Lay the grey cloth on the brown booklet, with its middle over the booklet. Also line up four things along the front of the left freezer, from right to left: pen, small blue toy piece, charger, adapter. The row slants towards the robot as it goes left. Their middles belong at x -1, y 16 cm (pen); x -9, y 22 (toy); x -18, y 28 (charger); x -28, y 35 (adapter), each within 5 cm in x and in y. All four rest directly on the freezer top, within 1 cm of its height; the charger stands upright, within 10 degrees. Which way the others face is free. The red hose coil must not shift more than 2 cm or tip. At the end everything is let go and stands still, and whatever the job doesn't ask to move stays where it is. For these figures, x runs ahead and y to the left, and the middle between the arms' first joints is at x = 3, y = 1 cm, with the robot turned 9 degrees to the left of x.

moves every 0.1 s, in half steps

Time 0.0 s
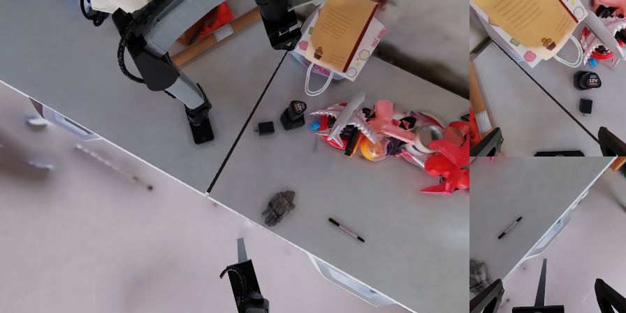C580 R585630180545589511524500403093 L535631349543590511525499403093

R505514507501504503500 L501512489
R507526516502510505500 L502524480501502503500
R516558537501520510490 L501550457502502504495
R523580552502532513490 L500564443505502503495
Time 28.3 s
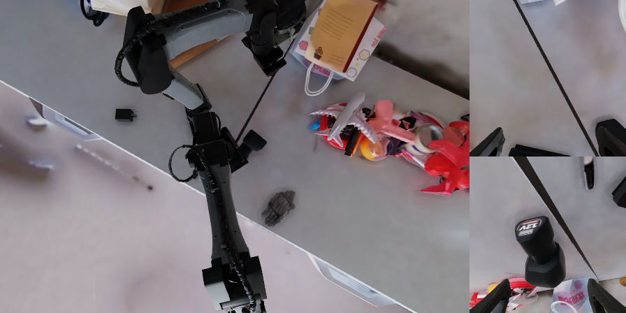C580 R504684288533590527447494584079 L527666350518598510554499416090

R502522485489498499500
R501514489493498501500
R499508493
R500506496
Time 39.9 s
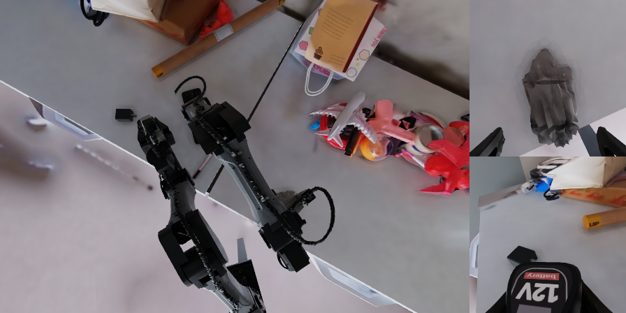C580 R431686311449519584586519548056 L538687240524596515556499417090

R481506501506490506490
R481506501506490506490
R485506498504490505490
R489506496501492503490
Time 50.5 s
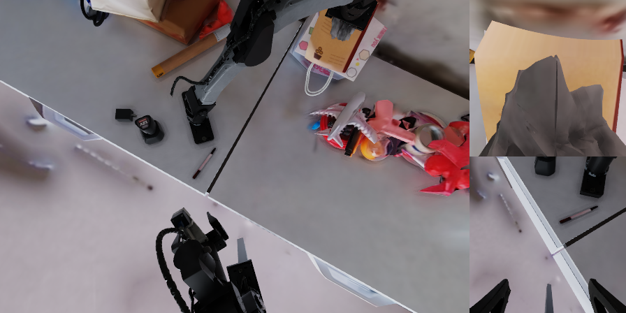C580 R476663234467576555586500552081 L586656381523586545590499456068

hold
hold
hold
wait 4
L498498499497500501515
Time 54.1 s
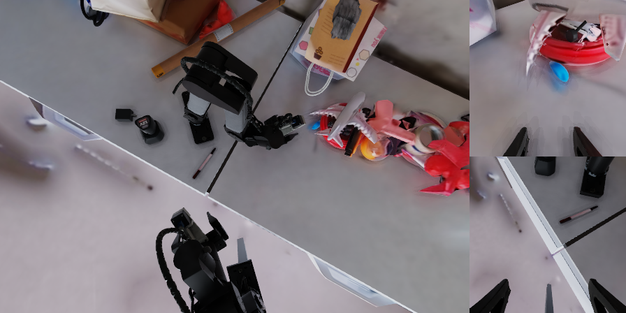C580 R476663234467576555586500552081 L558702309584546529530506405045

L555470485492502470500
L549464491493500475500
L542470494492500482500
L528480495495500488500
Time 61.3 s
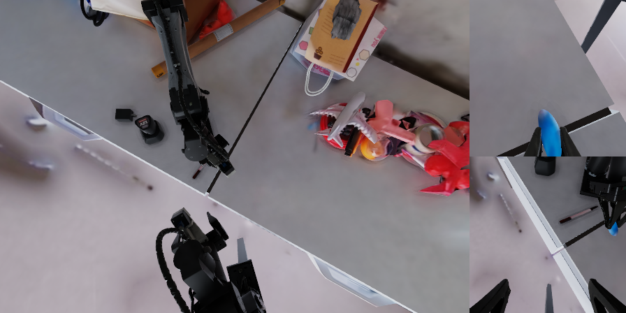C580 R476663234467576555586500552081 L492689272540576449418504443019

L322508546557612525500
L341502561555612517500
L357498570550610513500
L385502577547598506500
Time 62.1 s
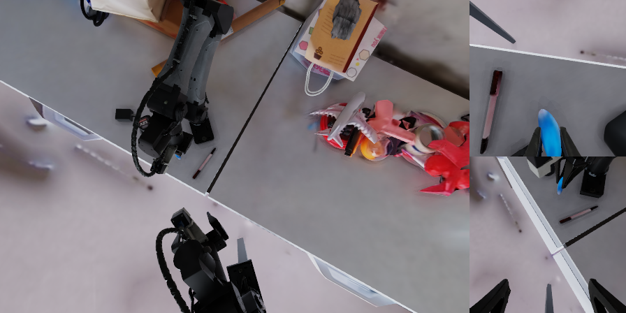C580 R476663234467576555586500552081 L454692285489595471407501538019

L487530534515524497500
L496532528511514497500
L497526517505508498500
L497520510
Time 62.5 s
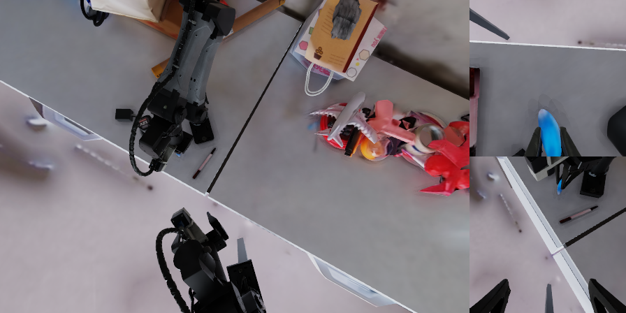C580 R476663234467576555586500552081 L453697288488596476410500544019

L498516508
L498510508
L500504509
L501500507
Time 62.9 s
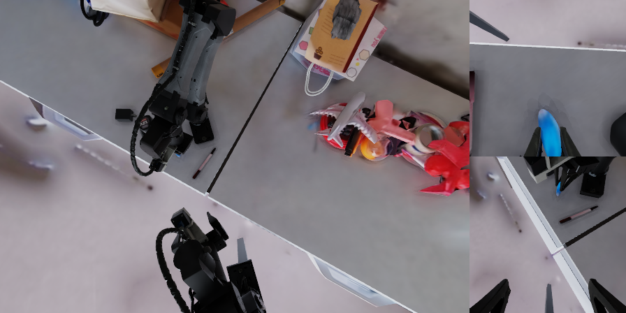C580 R476663234467576555586500552081 L453698288488596475411500545019

L501502510
L503502511
L502502513
L502502513
L503502511
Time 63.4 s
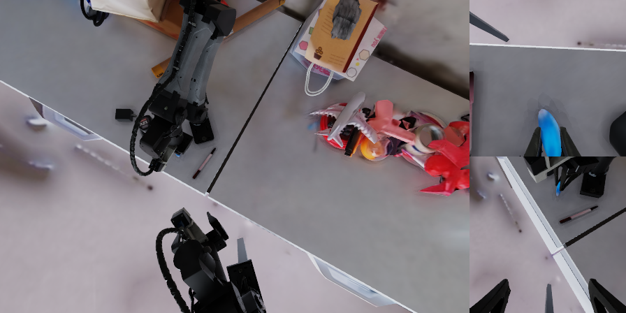C580 R476663234467576555586500552081 L452698288488596475411500545019

L504502509
L503502506
L502500504
hold
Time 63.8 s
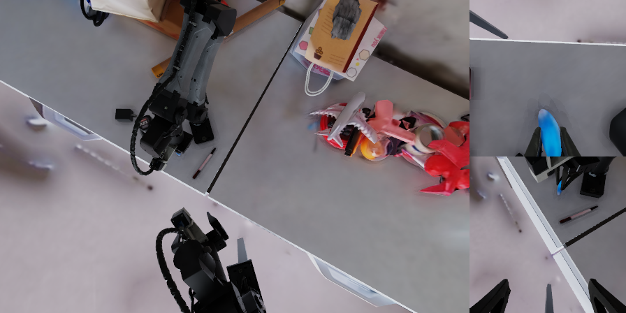C580 R476663234467576555586500552081 L453699289488596477411500546019

hold
hold
hold
L498498499500500500514
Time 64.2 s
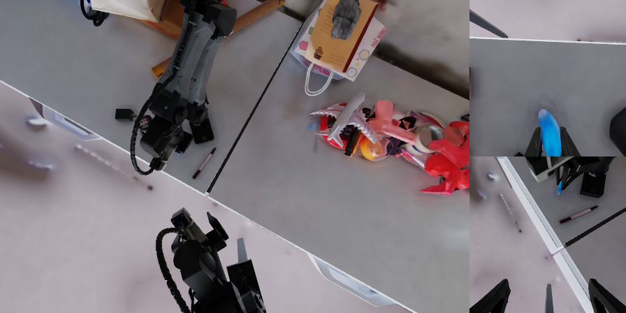C580 R476663234467576555586500552081 L453699289488597477411500546021

L498498499500500500505
L499496497500500500510
L499494497500500500505
L502480501500500500517
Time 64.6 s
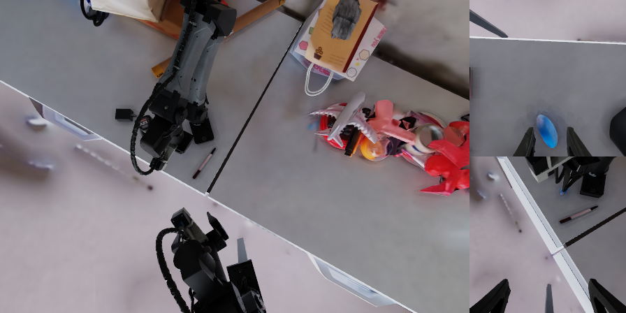C580 R476663234467576555586500552081 L453699289488597477411500546035

L502466505500500500512
L503432506499500502509
L503406506
L498382499500500500514
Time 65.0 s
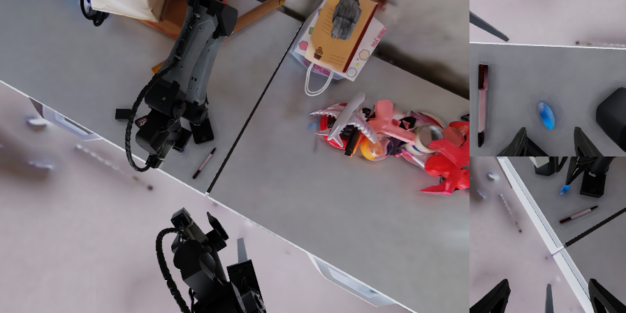C580 R476663234467576555586500552081 L453691289487596476411500546047

L497372494504500498512
L496388491506500497514
L498410492507500495509
L500444500507500495508
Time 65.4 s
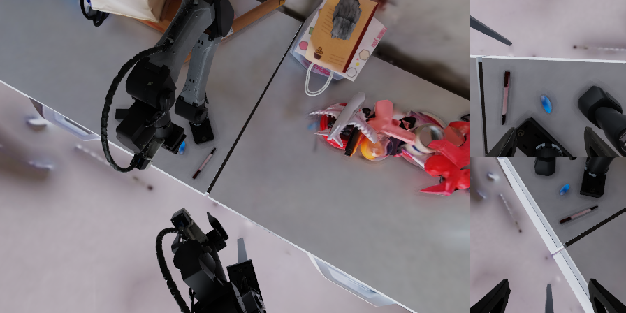C580 R476663234467576555586500552081 L451670286487596475411500546067

L502462501506500497500
L503478502
L502486501
L500492500
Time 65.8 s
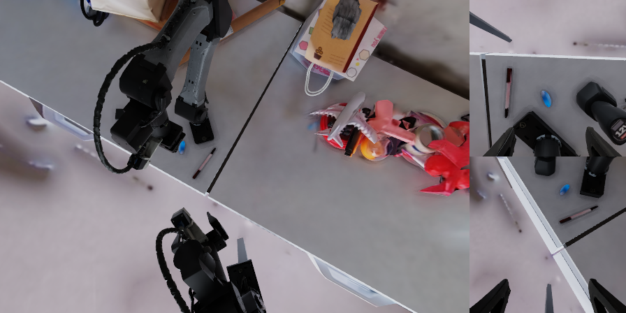C580 R476663234467576555586500552081 L451667287488597478411500546069

L499492497
L499492497
L498492495
L498492495
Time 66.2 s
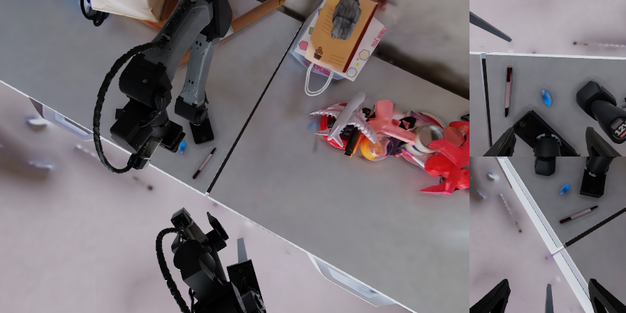C580 R476663234467576555586500552081 L451667287488597478411499546069

L499494497
hold
hold
hold
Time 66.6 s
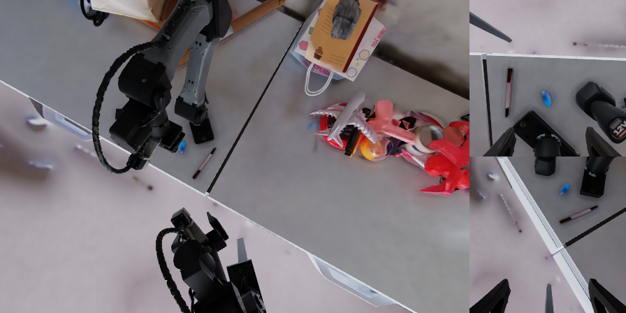C580 R476663234467576555586500552081 L451666286488597477411499546069

hold
hold
hold
hold
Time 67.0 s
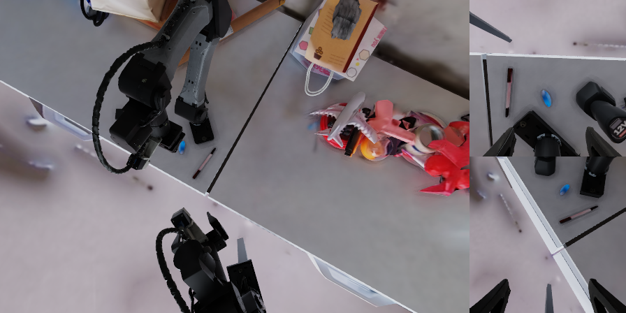C580 R476663234467576555586500552081 L451666286488597477411500546069

hold
hold
hold
hold
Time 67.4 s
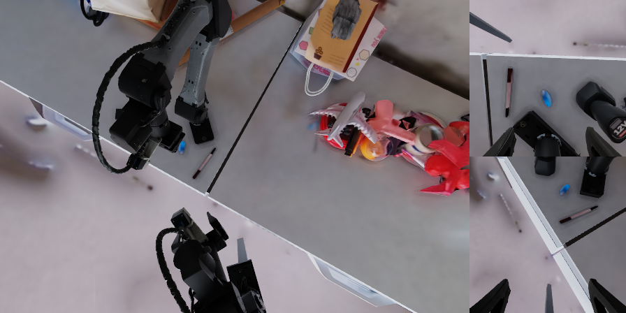C580 R476663234467576555586500552081 L451666286488597477411500546069

hold
hold
hold
hold
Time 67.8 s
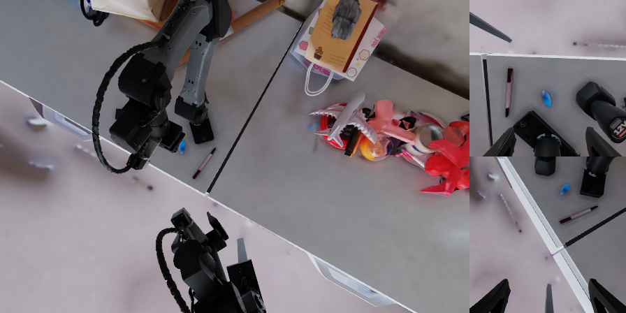C580 R476663234467576555586500552081 L451666286488597477411500546069

done
